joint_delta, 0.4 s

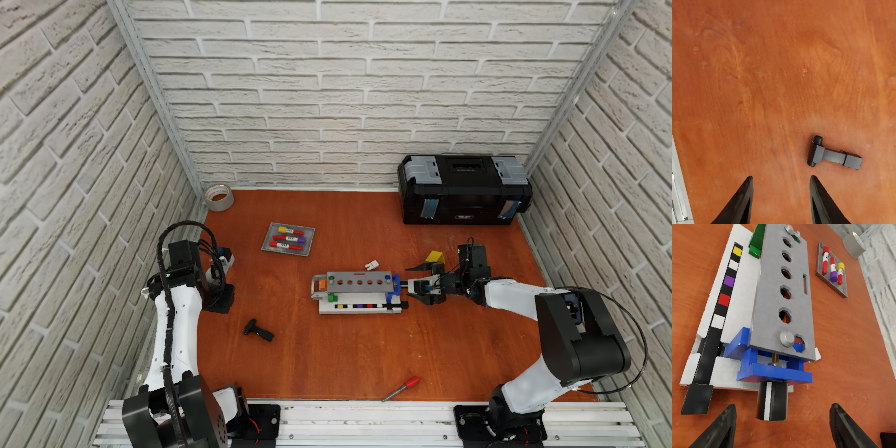R joints 8 93 40 3 -47 -84, 330 -133 76, 32 79 -52, 82 4 57, 64. L joints 20 68 53 -56 11 28, 249 358 134, 36 -6 -93, -18 -98 -1, 39. Camera -118 80 895, 62 0 -78, 0 -100 1

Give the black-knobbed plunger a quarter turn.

R482580651209497505501 L500500500500500500501
